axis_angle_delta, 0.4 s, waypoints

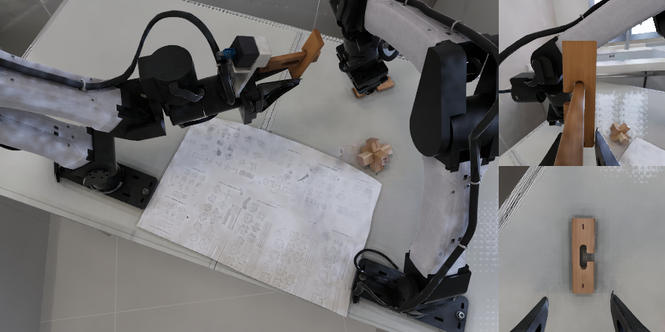R 396 -107 49, 23 -25 -94, -74 -68 1, 58. L 214 19 234, 63 -78 2, -77 -63 -11, 27. Camera -136 -52 715, 35 14 -93, 37 -93 0

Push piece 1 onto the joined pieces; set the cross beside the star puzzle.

right position: -0.5 -0.3 -2.5; rotation: 0.45 0.85 0.28 0.2; gripper: 5.9
left position: 0.0 0.0 0.0; gripper: 0.0
